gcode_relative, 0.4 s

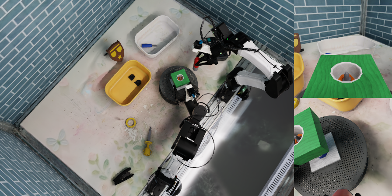R 208 -232 166, 42 61 -67, 62 -73 -27, 26. L 201 -102 137, 87 -49 1, -49 -87 1, 72. Camera 72 344 1417, 17 -21 -96, -79 -62 0

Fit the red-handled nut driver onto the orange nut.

T1 G91 G1 X6.0 Y17.2 Z44.9 A-5.8 B-1.2 C4.8 S0.0
T2 G91 G1 X0.0 Y0.0 Z0.0 A0.0 B0.0 C0.0 S31.0
